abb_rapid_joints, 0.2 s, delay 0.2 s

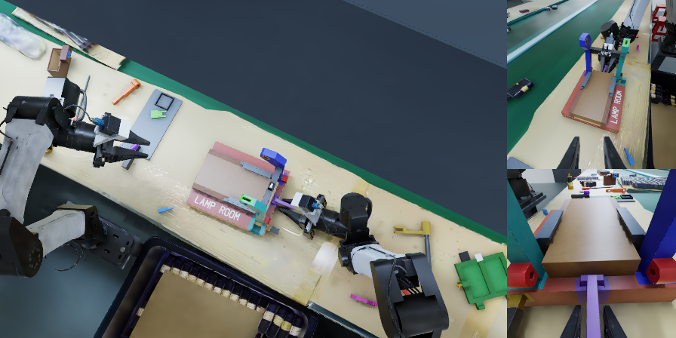R joints 37 128 50 47 -52 -23, 275 -6 17, -6 95 -30, 100 5 -3, 22. L joints 24 68 53 -80 66 95, 209 309 215, 34 -84 -41, -93 -37 0, 25. Camera 64 -26 1053, 24 12 -96, 45 -89 0
T_ROB_R: MoveAbsJ [37.2,127.7,50.4,47.5,-52.5,-22.5], vmax, fine, tool0;
T_ROB_R: g_MoveTo 22.0;
T_ROB_L: MoveAbsJ [23.8,67.6,52.7,-79.7,65.9,94.9], vmax, fine, tool0;
T_ROB_L: g_MoveTo 24.9;

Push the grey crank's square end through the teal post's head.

T_ROB_R: MoveAbsJ [31.8,120.8,45.9,43.1,-57.7,-27.5], vmax, fine, tool0;
T_ROB_R: g_MoveTo 23.3;
T_ROB_L: g_MoveTo 25.5;
